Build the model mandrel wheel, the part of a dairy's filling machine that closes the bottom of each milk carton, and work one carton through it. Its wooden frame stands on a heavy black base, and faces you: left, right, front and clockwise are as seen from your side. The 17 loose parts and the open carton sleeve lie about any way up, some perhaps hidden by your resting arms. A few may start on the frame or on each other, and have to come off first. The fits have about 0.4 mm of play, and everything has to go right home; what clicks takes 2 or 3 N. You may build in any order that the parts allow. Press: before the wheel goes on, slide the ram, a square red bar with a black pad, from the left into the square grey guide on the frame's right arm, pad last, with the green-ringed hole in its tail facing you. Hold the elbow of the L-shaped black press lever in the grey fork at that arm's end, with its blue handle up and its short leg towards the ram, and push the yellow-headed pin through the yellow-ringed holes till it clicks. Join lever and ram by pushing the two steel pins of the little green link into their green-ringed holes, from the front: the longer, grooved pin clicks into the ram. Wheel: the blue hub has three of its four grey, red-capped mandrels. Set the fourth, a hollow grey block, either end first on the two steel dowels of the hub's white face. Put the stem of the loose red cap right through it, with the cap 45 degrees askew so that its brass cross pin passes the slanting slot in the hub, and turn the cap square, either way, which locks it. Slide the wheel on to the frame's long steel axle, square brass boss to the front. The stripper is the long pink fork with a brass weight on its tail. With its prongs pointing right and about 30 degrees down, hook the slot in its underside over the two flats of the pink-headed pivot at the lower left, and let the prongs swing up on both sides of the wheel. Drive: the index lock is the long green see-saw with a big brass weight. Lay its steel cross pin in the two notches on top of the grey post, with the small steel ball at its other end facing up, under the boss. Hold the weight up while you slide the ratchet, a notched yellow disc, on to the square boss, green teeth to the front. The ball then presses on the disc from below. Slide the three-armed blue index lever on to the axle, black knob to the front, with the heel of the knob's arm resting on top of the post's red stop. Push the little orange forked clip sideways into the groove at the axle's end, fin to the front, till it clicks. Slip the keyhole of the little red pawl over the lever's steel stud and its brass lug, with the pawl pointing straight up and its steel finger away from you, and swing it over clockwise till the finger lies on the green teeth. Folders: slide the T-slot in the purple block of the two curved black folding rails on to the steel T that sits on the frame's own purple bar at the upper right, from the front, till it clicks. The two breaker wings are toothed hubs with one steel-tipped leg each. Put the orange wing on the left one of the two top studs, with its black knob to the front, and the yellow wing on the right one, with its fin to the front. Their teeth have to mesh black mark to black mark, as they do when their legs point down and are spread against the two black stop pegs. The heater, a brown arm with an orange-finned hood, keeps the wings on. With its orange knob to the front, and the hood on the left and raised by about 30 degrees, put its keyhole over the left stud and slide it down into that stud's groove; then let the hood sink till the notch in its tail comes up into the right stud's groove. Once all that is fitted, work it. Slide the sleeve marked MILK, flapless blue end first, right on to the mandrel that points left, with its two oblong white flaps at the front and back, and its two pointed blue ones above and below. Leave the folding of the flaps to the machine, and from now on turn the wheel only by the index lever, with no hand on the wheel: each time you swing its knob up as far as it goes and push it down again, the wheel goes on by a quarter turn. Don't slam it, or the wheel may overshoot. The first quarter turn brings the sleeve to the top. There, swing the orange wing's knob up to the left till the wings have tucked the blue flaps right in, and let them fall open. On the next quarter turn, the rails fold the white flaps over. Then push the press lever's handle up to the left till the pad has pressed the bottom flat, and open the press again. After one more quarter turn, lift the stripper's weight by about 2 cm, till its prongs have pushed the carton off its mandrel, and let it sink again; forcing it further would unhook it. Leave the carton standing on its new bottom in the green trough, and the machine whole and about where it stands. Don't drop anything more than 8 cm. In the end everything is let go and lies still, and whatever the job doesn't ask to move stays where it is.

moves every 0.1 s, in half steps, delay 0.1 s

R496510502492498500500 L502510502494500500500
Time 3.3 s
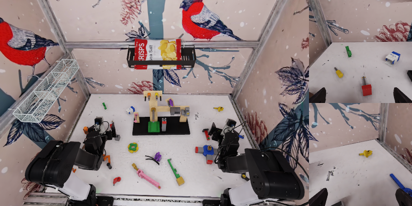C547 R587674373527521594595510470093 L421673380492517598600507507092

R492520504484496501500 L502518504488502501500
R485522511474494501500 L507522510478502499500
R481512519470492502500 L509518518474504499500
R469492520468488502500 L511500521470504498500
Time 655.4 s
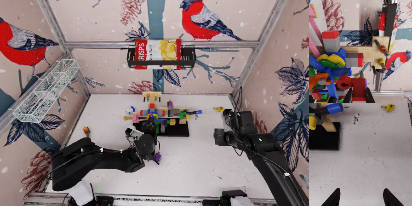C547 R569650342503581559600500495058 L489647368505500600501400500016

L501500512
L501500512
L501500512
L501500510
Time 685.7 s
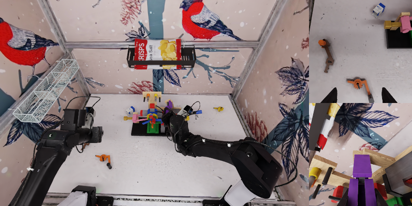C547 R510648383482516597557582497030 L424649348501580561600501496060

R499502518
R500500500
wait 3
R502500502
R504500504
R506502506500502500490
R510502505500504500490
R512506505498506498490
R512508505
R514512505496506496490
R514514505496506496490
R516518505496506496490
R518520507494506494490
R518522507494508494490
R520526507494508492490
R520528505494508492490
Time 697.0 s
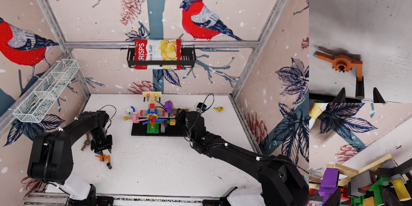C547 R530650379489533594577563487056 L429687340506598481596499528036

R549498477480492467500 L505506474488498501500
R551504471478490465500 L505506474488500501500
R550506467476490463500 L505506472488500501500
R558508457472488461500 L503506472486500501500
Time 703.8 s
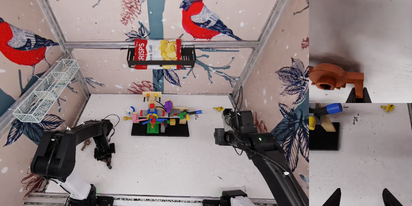C547 R569650343503581559600499495056 L431699333506596475596501528009

L500500502500500500492
L500500502500500500492
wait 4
L500488498498500500492
L500478492496500500492
L498456504504496504492
L499434518514494505492
L502406546544488508492
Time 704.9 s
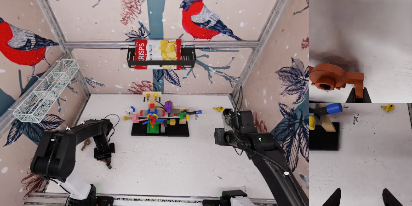C547 R569650343503581559600499495056 L431697333506596474596502529009

L505388564569484510492
L508368568587478507492
L508354574596472503492
L508340570602466493492
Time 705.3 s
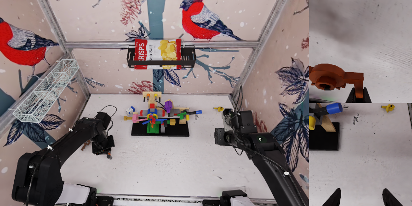C547 R569650343503581559600499495056 L433680340505600507594493534009

L507330564603462485492
L518328571603462477492
L528330579601462471492
L557346595590466463492
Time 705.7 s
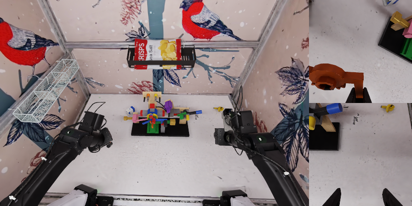C547 R569650343503581559600499495056 L437658346508585553588469537010

L580354608586468455492
L602356603579470446492
L613352594579470436492
L620346570574472422492
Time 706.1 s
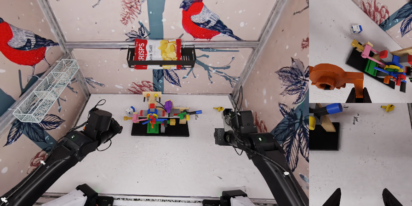C547 R569650343503581559600499495056 L451644358515561578578444529009

L621336552571472410492
L617332522565474396492
L614336502558476389492
L605352480546482385492
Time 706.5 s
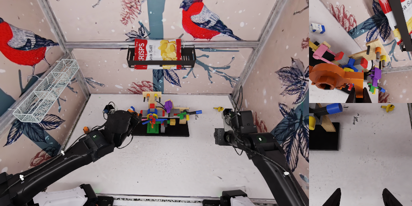C547 R569650343503581559600499495056 L475630362526534591553417516009

L594364469538488384492
L568412494527492402492
L547454522522496423492
L513494559515494449492
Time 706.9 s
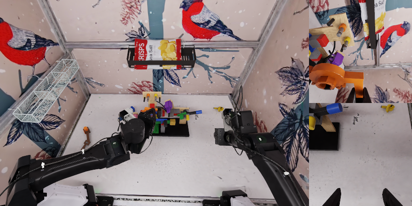C547 R569650343503581559600499495056 L494621359535509593514401504009

L494510580512492467492
L484488571513494473492
L487468551513498477492
L495452522515502479492
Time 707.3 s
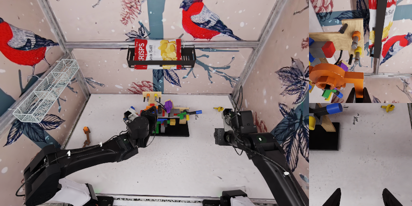C547 R569650343503581559600499495056 L493630371529507595506400505009

L498448508515502481492
L500448502513502483492
L496452502513500483492
L496452502513500483492
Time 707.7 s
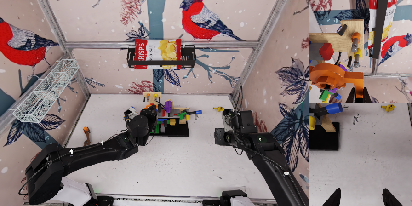C547 R569650343503581559600499495056 L494630372530506595504400505010

L494452502511500483492
L494454502511500485492
L494456502511498485492
L494454502511498485492
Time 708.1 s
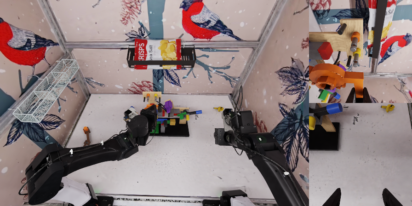C547 R569650343503581559600499495056 L494629372531505595503400505010

L494454502511498485492
L494454502511498485492
L494454502511498485492
L494454502511498487492
L494456502511498487492
L494462502509498489492
L494464502509498489492
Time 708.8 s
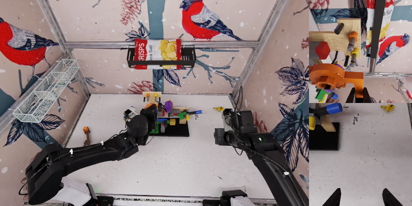C547 R569650343503581559600499495056 L494628372531503595501400503010

L494468502508498492492
L494468502508498492492
L494470502508498494492
L494470502508498494492
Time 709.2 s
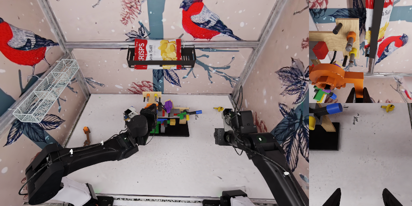C547 R569650343503581559600499495056 L494628372531503595500400503010

L494470502508498494492
L494470502508498494492
L494470502508498494492
L494474502506498494492
L496478500506500496492
L498486500
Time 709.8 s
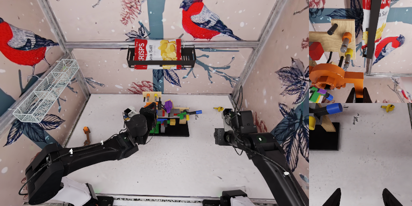C547 R569650343503581559600499495056 L494625372531500595498400501010

L498492498
L498494498
L498496498
L498496498
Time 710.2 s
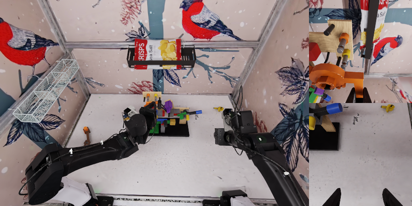C547 R569650343503581559600499495056 L493624373530499595497400500010

L498496498
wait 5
L500496502
L500496504
L503498510500498500492
L505496514
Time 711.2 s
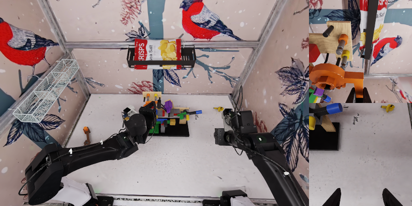C547 R569650343503581559600499495056 L493624373530498595497400499010

L505498514
L507506518
L509514520
L513514521
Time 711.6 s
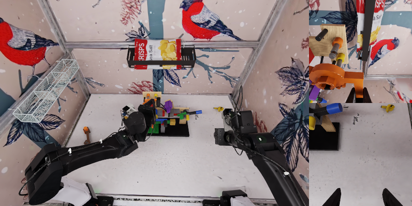C547 R569650343503581559600499495056 L492622375529497596496400498010

L513514521
L513514519
L511516519
L511516515
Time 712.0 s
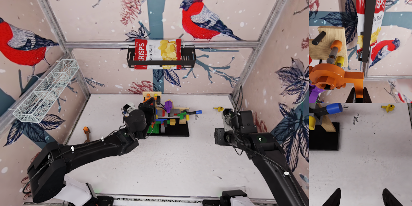C547 R569650343503581559600499495056 L492622377528497596496400498010

L513514513
L513514509
L512514507
L510516507
